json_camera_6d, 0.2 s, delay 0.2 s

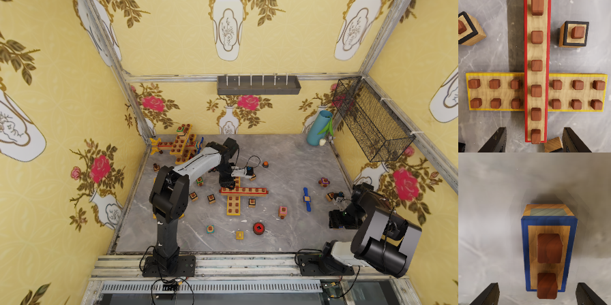R 476 319 821, -1 67 74, 100 4 -2, 63. L 14 142 887, 28 62 73, -4 77 -64, 48. Camera 882, -2 -65 -76
{"right": {"position": [0.476, 0.319, 0.821], "rotation": [0.043, -0.737, 0.674, 0.999, 0.040, -0.021], "gripper": 0.063}, "left": {"position": [0.014, 0.142, 0.887], "rotation": [0.959, -0.154, -0.238, -0.036, 0.767, -0.641], "gripper": 0.048}}

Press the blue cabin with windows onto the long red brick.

{"right": {"position": [0.482, 0.325, 0.841], "rotation": [0.043, -0.758, 0.650, 0.999, 0.024, -0.038], "gripper": 0.064}, "left": {"position": [0.014, 0.142, 0.887], "rotation": [0.959, -0.154, -0.238, -0.036, 0.767, -0.641], "gripper": 0.048}}
